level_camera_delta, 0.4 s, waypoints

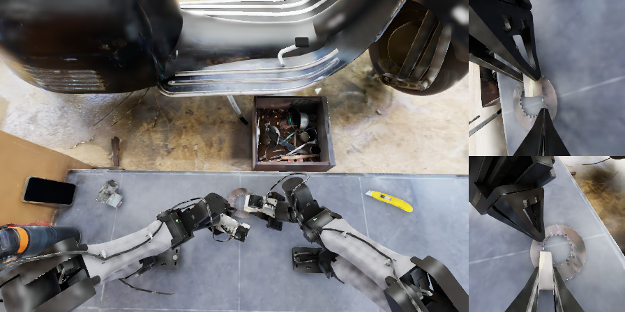R 57 753 55, -75 66 9, 20 9 98, 18. L -9 759 54, 62 76 20, -32 48 -82, 0. Camera 775, -1 95 30, 100 1 0

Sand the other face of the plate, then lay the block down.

R510486501509499500487 L500499502501500499500
